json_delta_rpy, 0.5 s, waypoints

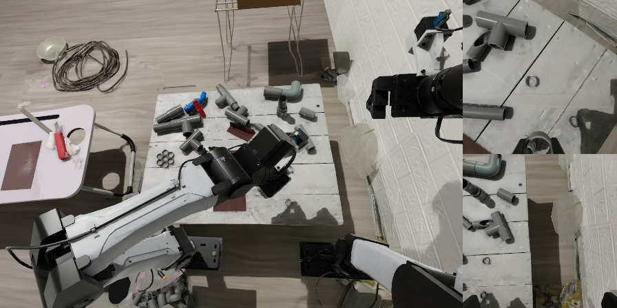R 273 -254 306, 45 1 -89, 0 -100 -1, 95. L 199 -46 139, 33 -42 -84, -79 -62 0, 20. Camera 0 0 700, 39 12 -91, 5 -99 -11

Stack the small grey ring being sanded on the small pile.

{"right": {"position": {"x": 0.0, "y": 0.2, "z": 0.0}}, "left": {"position": {"x": -20.4, "y": 51.1, "z": -27.6}, "rotation": {"roll": 2.8, "pitch": 2.2, "yaw": 2.0}, "grip": 0.18}}
